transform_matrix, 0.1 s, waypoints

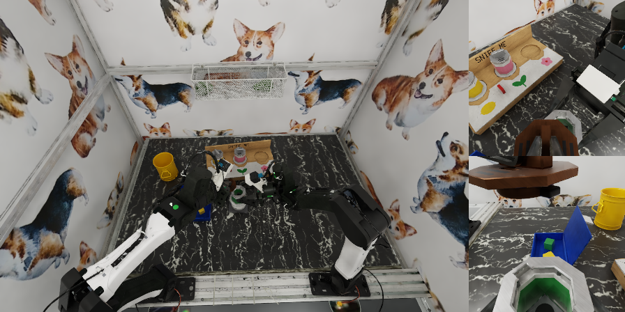R 294 38 150, -2 98 -18, 100 2 0, 54. L 283 77 244, 66 -56 -51, -65 -76 0, 8. Camera -119 58 878, 64 -1 -77, -3 -100 -1
right matrix: -0.002 1.000 -0.018 0.294 0.182 0.018 0.983 0.038 0.983 -0.001 -0.182 0.150; gripper: 0.054
left matrix: 0.382 -0.650 0.657 0.283 -0.331 -0.760 -0.559 0.077 0.863 -0.004 -0.506 0.244; gripper: 0.008

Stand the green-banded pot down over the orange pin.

right matrix: -0.006 1.000 -0.018 0.295 0.182 0.019 0.983 0.038 0.983 0.003 -0.182 0.150; gripper: 0.042
left matrix: 0.495 -0.589 0.638 0.296 -0.341 -0.808 -0.481 0.123 0.799 0.020 -0.601 0.231; gripper: 0.000
